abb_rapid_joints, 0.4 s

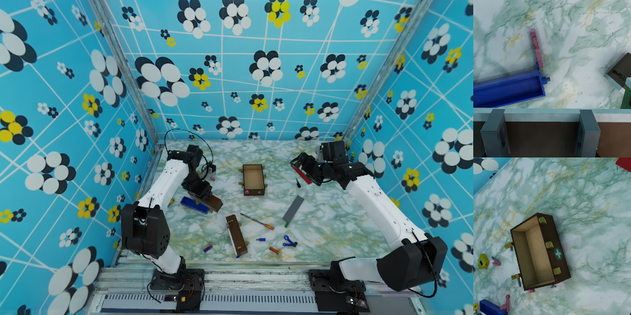R joints 13 79 74 -44 -13 44, 362 -186 240, 59 37 -72, -25 -76 -60, 92. L joints -11 92 81 -76 8 23, 289 228 154, 1 -15 -99, -55 -82 12, 61. Camera -118 69 883, 64 1 -77, 1 -100 -1
T_ROB_R: MoveAbsJ [13.2,78.8,74.3,-43.8,-13.1,43.6], vmax, fine, tool0;
T_ROB_R: g_MoveTo 91.8;
T_ROB_L: MoveAbsJ [-10.6,92.1,81.4,-76.3,8.5,22.8], vmax, fine, tool0;
T_ROB_L: g_MoveTo 60.7;

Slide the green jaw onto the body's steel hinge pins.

T_ROB_R: MoveAbsJ [18.9,85.3,53.0,-5.1,-31.4,76.8], vmax, fine, tool0;
T_ROB_L: MoveAbsJ [-18.1,112.1,107.8,-75.9,19.4,49.2], vmax, fine, tool0;
T_ROB_L: g_MoveTo 19.7;
